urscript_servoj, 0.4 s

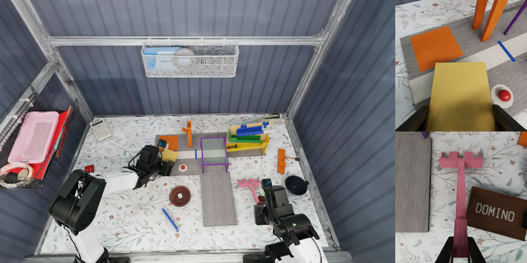R joints 12 34 31 -57 5 9, 165 -282 117, 50 2 -86, 3 -100 -1, 14. L joints -27 105 52 10 -3 -1, 412 103 64, 67 -29 -68, -39 -92 0, 73. Camera -113 -45 925, 63 0 -78, -2 -100 -1
servoj([0.2062, 0.5975, 0.5433, -1.0028, 0.0959, 0.1506]) # right
rq_move(214) # right
servoj([-0.4725, 1.8390, 0.9113, 0.1662, -0.0446, -0.0200]) # left
rq_move(45) # left

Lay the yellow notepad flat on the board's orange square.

rq_move(255) # right
servoj([-0.4793, 2.0268, 1.2146, 0.0337, -0.2639, -0.1992]) # left
rq_move(61) # left
